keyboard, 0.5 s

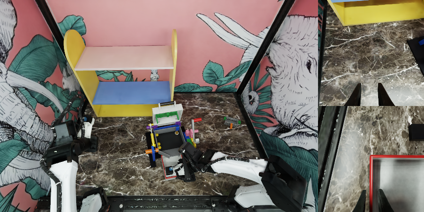R 89 835 238, -49 87 -8, -18 -2 98, 16. L -301 655 348, 6 77 64, 100 0 -10, 24. Camera 878, 0 77 64, 100 0 0

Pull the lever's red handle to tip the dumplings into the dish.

R> d22 r25 w1 l2
